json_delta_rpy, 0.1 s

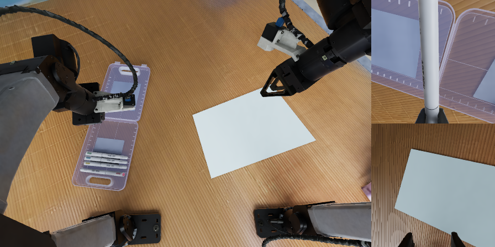R 303 -145 202, 4 37 -93, 54 -79 -29, 39. L 315 293 90, 23 2 -97, -97 -7 -24, 12. Camera 87 67 560, 36 -3 -93, -4 -100 1

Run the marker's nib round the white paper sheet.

{"right": {"grip": 0.43}, "left": {"position": {"x": -5.1, "y": 3.4, "z": -8.5}, "rotation": {"roll": -0.1, "pitch": 1.3, "yaw": 1.1}, "grip": 0.08}}
